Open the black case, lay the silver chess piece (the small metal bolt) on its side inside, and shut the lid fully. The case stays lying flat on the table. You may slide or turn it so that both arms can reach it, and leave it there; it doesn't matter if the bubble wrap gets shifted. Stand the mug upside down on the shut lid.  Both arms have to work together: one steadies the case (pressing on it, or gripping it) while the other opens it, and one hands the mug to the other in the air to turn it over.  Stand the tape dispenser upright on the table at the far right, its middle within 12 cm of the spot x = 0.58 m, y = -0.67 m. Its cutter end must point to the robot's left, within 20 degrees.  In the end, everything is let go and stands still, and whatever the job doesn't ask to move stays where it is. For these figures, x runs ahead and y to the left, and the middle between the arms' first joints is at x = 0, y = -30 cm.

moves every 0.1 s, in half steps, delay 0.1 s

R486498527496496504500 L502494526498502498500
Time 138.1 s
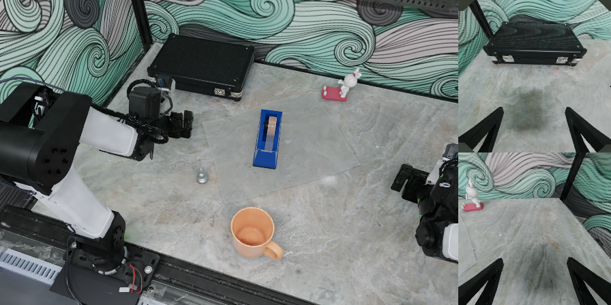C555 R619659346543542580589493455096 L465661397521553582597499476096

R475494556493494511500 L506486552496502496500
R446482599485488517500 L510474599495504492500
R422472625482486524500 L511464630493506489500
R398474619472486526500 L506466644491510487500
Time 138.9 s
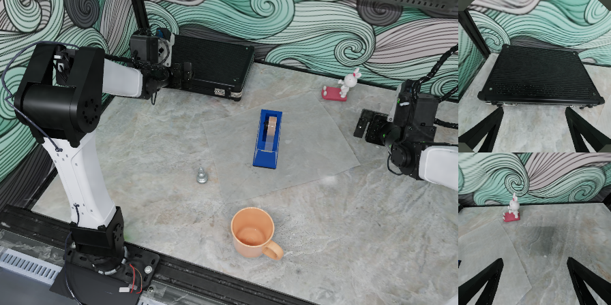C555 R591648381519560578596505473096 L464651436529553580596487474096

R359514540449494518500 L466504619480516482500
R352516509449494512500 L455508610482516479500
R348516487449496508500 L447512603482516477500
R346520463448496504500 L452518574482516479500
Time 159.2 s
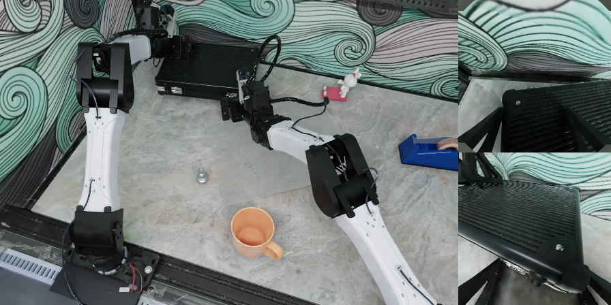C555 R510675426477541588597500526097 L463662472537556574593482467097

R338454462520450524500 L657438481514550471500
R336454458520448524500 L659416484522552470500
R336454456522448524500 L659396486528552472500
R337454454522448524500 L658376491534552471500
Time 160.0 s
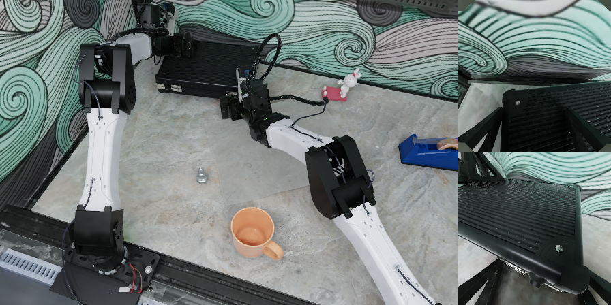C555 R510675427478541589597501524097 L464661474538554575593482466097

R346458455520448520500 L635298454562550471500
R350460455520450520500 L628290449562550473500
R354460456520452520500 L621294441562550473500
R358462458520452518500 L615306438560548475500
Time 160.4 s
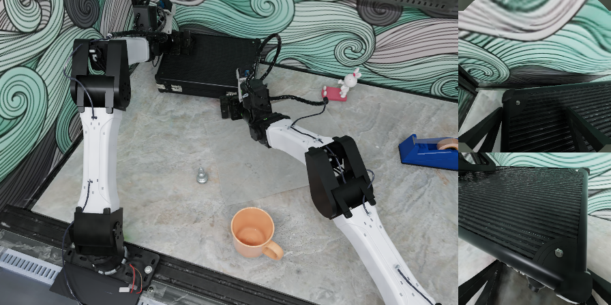C555 R510675427478541589597501524097 L464652471538542582592486464097

R362464460520454518500 L609316435560548475500
R368464459520456518500 L603326431558546477500
R372466461520456518500 L596332426556546477500
R376468462519458516500 L590340422556544479500
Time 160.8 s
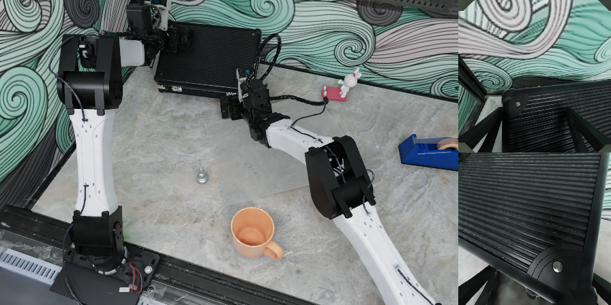C555 R510675427478540589597501524097 L463642465538530587592490463097

R381468464517460517500 L583348419554544479500
R384470464517460515500 L577356417555542481500
R389472465515462515500 L573366415555542481500
R393472467515464515500 L567372412555540483500
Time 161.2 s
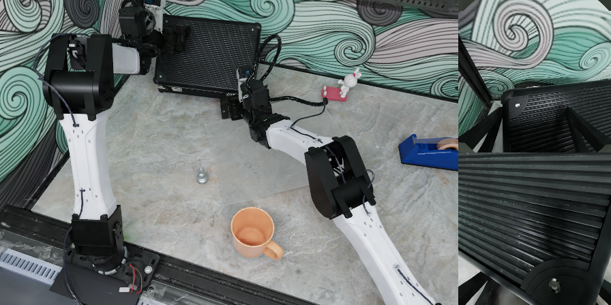C555 R510675428477539589597501524097 L461634458538518591592494462097

R397474467513464513500 L561380411553540483500
R401476468513466513500 L556386407553540485500
R401476468513466513500 L552392405553538485500
R403476470513468511500 L550398403553538487500
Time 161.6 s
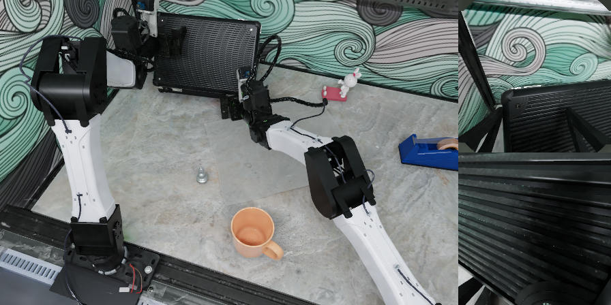C555 R510675428477538590597501524097 L460629449538504592592497462097

R407476470511468511500 L552412421543536490500
R411478471511470511500 L553426441533536491500
R434486478509478509500 L544446470520530494500
R456492484506486505500 L531466487507522493500
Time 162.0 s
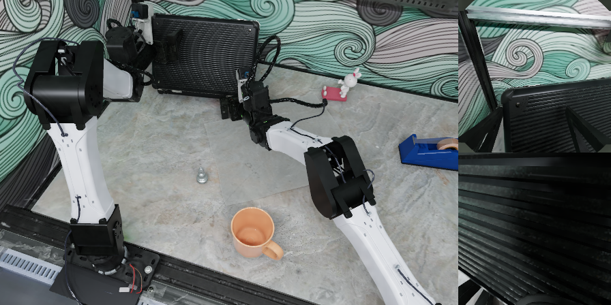C555 R510675428477537590597500525097 L458628445538498592592497462097

R486480479500494502500 L514476501503514494500
R514468475494502499500 L495486510499506494500
R528450433475500492500 L465484511501506494500
R540436402463500491500 L433480512505504494500
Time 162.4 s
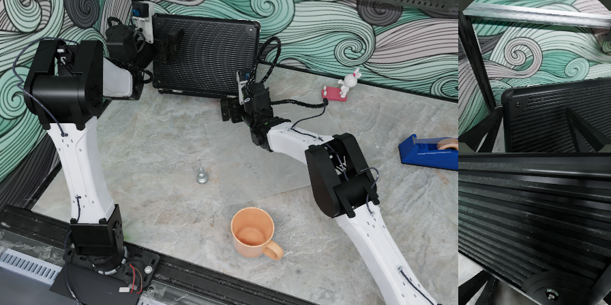C555 R511673423477541588597499526097 L459628445540501592592496460097

R529452419467500493500 L436480507507504493500
R514478453480498498500 L441476511512496495500
R502526478484498499500 L441460517518488496500
R504574478480498496500 L441454519520486496500
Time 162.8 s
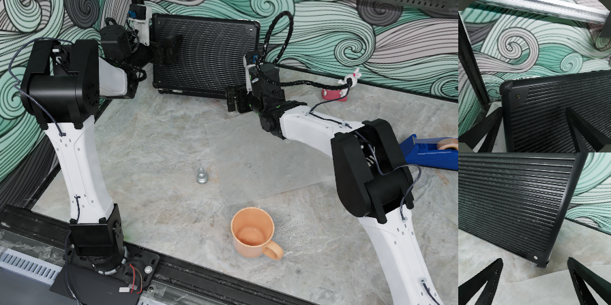C555 R515657416478545587597500525097 L459631444547506588588492453097

R504578480479498494500 L443454519520486496500
R502570482482498496500 L443454519520484496500
R501560486486498497500 L449454518522484496500
R499550490488498497500 L453450516522484498500
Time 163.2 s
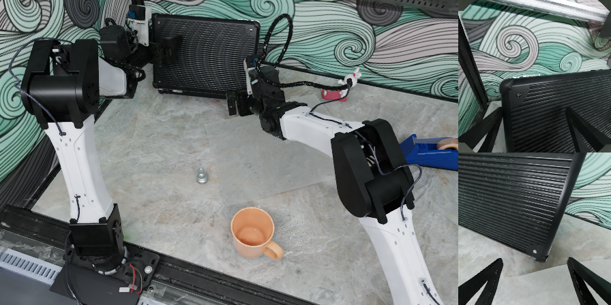C555 R515661414479549584597500525097 L458633444548506588588490453097

R499542494492498497500 L461446513524486500500
R500524498 L477446508522490502500
R498504500 L490456503520494502500
R498490504 L496468500514496501500
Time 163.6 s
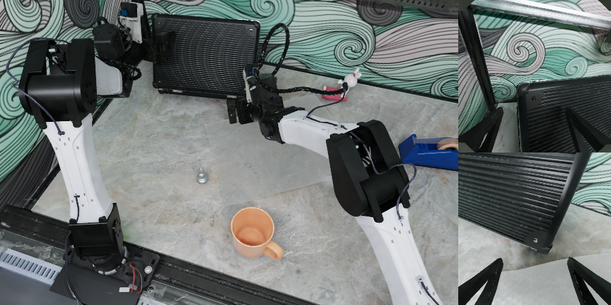C555 R516668413479554581597499526097 L453629446544501590590492457097

R498486504 L498478500510498501500
R498486504 L500486498
R498488504 L502494498
R498488504 L502498498
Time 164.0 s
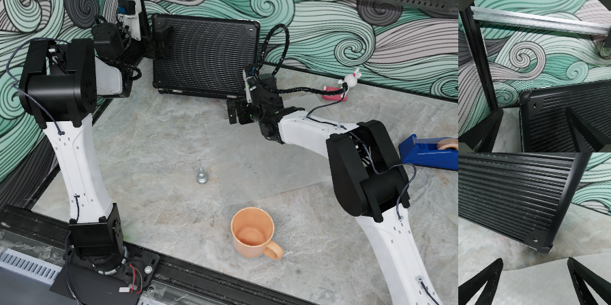C555 R516668413479554581597499526097 L453626446543497590590495457097

R498488504
R498488504
R498488504
R498488502
R498490502
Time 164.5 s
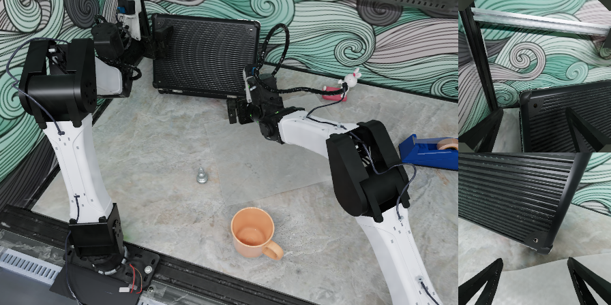C555 R516667413479554582597499526097 L453626446543497590590495457097

R498490502
R498492502
R500492502
R505468484 L490498473
R509446465 L479498448
R510410429500498500500 L502504428482502500500
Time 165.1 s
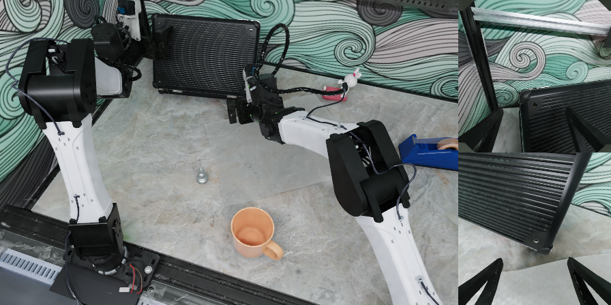C555 R516668411479555581597499526097 L452627444542499591590494458097

R504370407502494502500 L528504423470506501500
R484360381502486502500 L565518416452510502491
R468376364500480502500 L589544408438514505491
R467420346494474497500 L597582393423514513491
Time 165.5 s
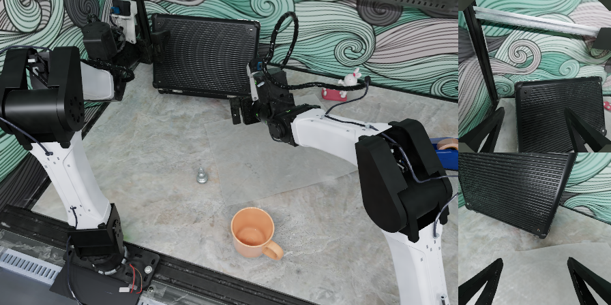C555 R515647396474552581595499530097 L457622431545510589589488456088

R472458336487472493500 L588610384415512517495
R485482329483470489500 L576630377410510526493
R497486328485470491500 L569638372408510530495
R507488327487470491500 L563636368409512536492
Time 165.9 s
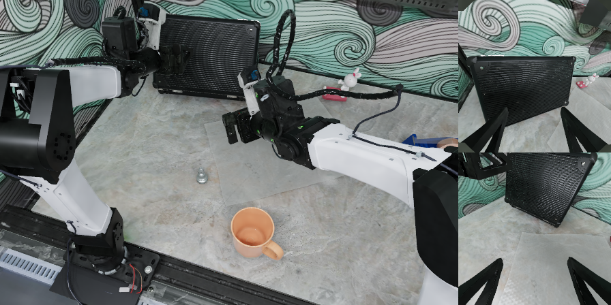C555 R511639370463556574589499545097 L473632414550544575587479454080

R513494324487470491500 L557620367413514540495
R521508326487470491500 L540590358424516547493
R529522325487470491500 L523574347428518550495
R542542328485470489500 L507568343431520556492
